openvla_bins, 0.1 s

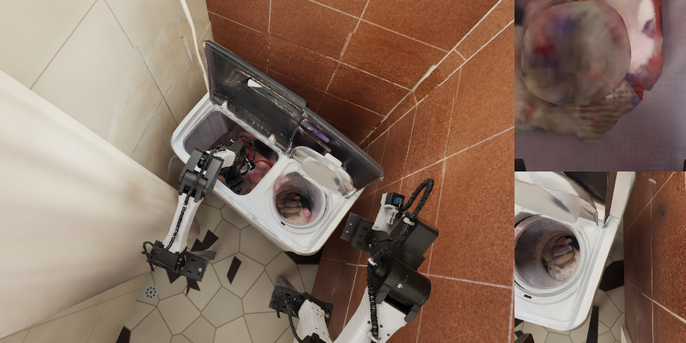R 286 139 668, 17 -19 97, 94 32 -11, 94. L -109 56 1204, 3 49 87, 52 73 -44, 94. Camera 1392, 0 -28 -96

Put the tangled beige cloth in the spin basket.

128 128 128 128 128 128 255 128 130 135 128 128 129 255
